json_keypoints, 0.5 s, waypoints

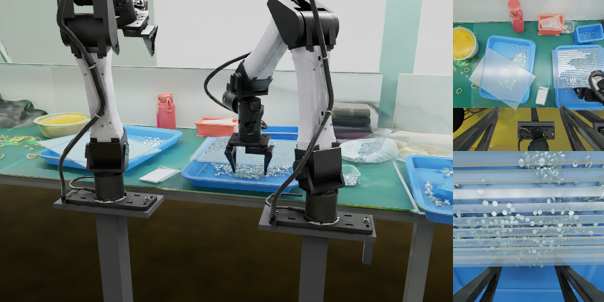R 255 -41 24, 14 0 -99, 2 -100 0, 77. L 270 274 324, 47 1 -88, -1 -100 -1, 92. Camera -807 -226 418, 93 22 -30, 23 -97 0
{"right": {"points": [238.2, -40.8, 142.7, 254.0, 7.3, 23.6, 256.0, -89.3, 24.1]}, "left": {"points": [213.4, 273.3, 429.7, 269.9, 218.4, 323.3, 270.7, 330.1, 324.7]}}

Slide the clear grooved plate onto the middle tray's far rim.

{"right": {"points": [252.5, -37.2, 151.0, 275.8, 10.7, 33.1, 277.5, -85.7, 33.7]}, "left": {"points": [213.3, 273.3, 429.9, 269.9, 218.3, 323.6, 270.7, 330.1, 325.0]}}
